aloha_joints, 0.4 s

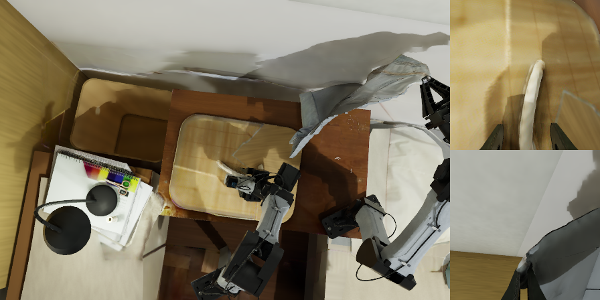R joints -56 61 89 -30 -59 78, 256 -352 515, 100 6 -3, -2 -16 -99, 9. L joints -55 106 55 -34 -43 -107, 273 41 33, 60 34 -73, 71 -64 29, 51. Camera 208 132 1248, 14 -7 -99, -43 -90 0
[-0.964, 1.854, 0.959, -0.592, -0.756, -1.870, 0.55, -0.985, 1.073, 1.545, -0.532, -1.037, 1.365, 0.10]

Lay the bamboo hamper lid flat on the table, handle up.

[-0.964, 1.854, 0.957, -0.594, -0.722, -1.863, 0.82, -0.985, 1.073, 1.545, -0.532, -1.038, 1.365, 0.00]
